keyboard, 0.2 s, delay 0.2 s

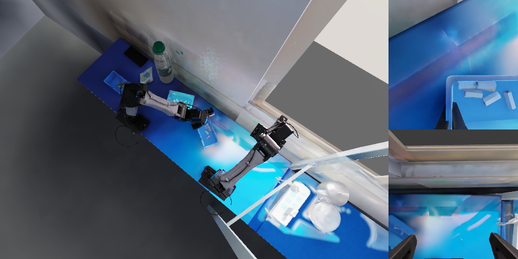R 335 1046 228, 28 89 37, 81 -1 -59, 92. L 46 1308 368, 49 87 9, 35 -10 -93, 3. Camera 1348, 0 97 24, 100 0 0

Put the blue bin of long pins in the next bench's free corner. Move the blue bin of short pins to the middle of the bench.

R> a25 f21 w7 q6 j1 x42 L> a2 r14 z34
